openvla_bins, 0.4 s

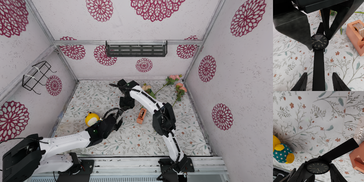R -85 124 768, -26 62 74, 97 15 21, 42. L -126 180 742, 30 -29 91, 81 59 -7, 44. Camera 797, 0 -64 -77

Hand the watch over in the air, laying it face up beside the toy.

128 128 128 128 128 128 0 128 128 128 128 128 128 123
